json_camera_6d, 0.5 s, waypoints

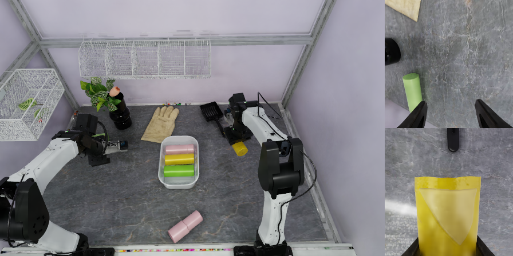R 181 56 935, 0 48 88, 95 -27 14, 42. L -345 104 885, 7 28 96, 20 94 -29, 61. Camera 871, -1 -63 -77
{"right": {"position": [0.181, 0.056, 0.935], "rotation": [-0.310, -0.835, 0.454, 0.951, -0.274, 0.145], "gripper": 0.042}, "left": {"position": [-0.345, 0.104, 0.885], "rotation": [0.978, -0.210, -0.007, 0.199, 0.936, -0.290], "gripper": 0.061}}

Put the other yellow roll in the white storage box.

{"right": {"position": [0.112, 0.073, 0.896], "rotation": [-0.690, -0.675, 0.261, 0.714, -0.576, 0.398], "gripper": 0.000}, "left": {"position": [-0.443, 0.095, 0.899], "rotation": [0.979, -0.171, 0.111, 0.188, 0.969, -0.162], "gripper": 0.062}}
